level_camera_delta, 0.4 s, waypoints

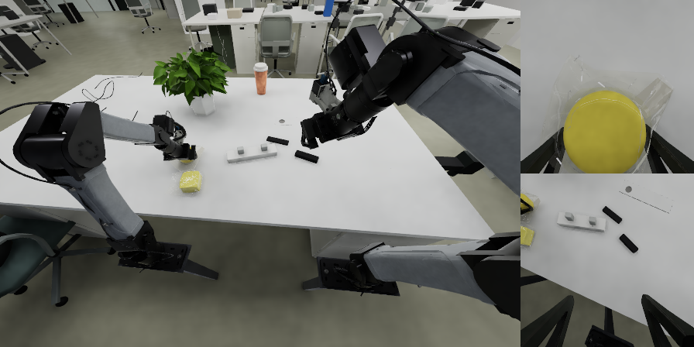R 150 294 336, -15 88 45, 94 0 33, 91. L -372 553 526, -1 89 45, 100 1 1, 92. Camera 577, -3 80 60, 100 3 0

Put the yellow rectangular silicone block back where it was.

R500500500500500500501 L513413431504496500500
